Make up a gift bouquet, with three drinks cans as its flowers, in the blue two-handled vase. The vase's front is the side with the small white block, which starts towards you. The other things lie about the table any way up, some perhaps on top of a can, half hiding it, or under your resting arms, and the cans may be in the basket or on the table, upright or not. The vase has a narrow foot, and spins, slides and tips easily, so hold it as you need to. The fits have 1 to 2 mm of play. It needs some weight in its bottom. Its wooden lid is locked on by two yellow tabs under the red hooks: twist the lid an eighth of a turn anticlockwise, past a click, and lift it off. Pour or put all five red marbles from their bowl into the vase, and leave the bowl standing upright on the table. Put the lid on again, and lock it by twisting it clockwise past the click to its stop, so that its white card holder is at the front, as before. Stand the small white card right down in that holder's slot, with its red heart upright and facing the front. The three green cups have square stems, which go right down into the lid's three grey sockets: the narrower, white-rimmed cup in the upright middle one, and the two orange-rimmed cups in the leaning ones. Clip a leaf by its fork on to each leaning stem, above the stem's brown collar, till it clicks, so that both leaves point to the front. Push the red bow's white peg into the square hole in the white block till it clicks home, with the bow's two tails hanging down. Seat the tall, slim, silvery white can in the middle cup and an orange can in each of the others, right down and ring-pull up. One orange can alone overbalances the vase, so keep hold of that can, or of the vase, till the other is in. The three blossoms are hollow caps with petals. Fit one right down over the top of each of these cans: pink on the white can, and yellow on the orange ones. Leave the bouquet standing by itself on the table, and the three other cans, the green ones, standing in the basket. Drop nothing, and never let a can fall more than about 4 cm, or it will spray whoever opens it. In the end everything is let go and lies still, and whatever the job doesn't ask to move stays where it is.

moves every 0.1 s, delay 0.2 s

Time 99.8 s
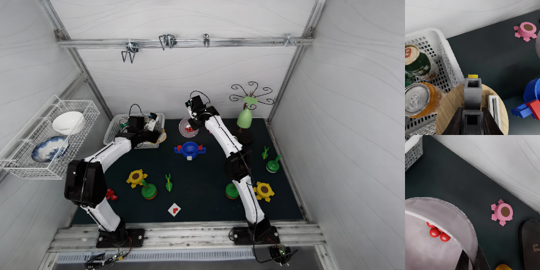C549 R489669421483578560584479551005 L435678408530565570592500460020

hold
R500502500
R500503500
R500503500
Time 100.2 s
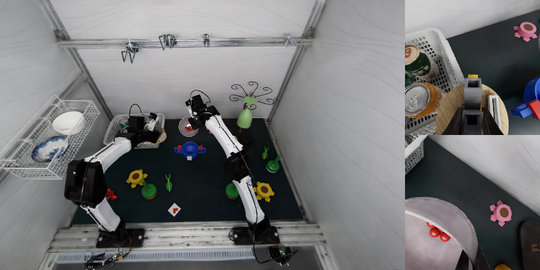C549 R489668421483578560584479551005 L435678408530565570592500460020

R500505500
R500505500
R499502502502500500495
R497499505506499501495
R496498504510499502495
